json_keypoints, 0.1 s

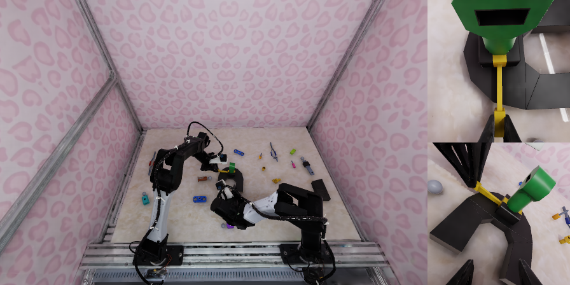R 274 -11 46, 91 -4 -41, 19 -84 50, 45. L 398 58 31, -12 -56 -82, -98 19 2, 10. Camera -133 67 872, 66 0 -75, -1 -100 -1
{"right": {"points": [164.3, -6.2, 94.9, 267.3, 16.3, 29.1, 279.7, -38.9, 62.0]}, "left": {"points": [412.5, 125.9, 128.9, 382.8, 60.9, 31.3, 412.6, 55.3, 30.7]}}

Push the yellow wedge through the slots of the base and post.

{"right": {"points": [164.4, -6.0, 95.1, 267.5, 16.0, 29.3, 279.6, -38.6, 61.9]}, "left": {"points": [406.7, 129.5, 138.1, 386.2, 68.0, 36.7, 406.0, 65.0, 36.5]}}
